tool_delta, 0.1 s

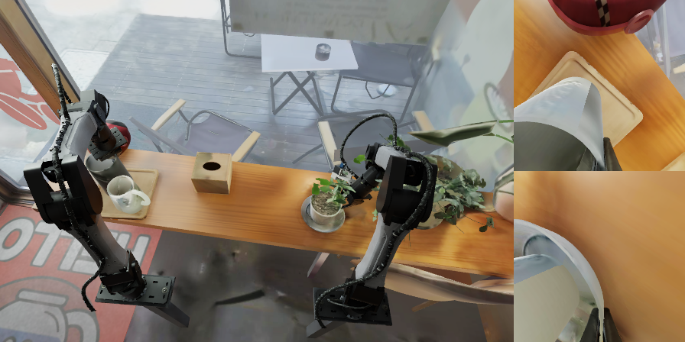R 292 869 458, -45 88 -18, 81 48 33, 6. L -449 743 573, -14 97 22, 76 -4 65, 8. Camera 888, 1 82 57, 100 -1 0

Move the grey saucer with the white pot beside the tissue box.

R500500500500500500494 L512502480499499500492
